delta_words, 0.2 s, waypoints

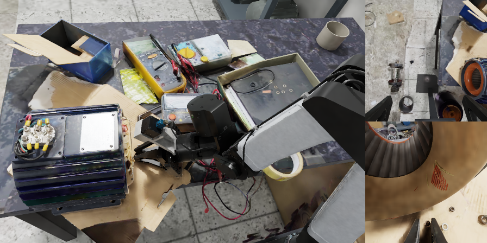R -25 532 235, -88 47 2, 4 2 100, 16. L -386 252 145, -12 89 45, 97 0 25, 95. Camera 555, 11 85 52, 99 -13 0

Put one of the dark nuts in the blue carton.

R right 3 down 11 away 3 tipnear 2 cw 1 tipright 2 close 14 L right 0 tipaway 0
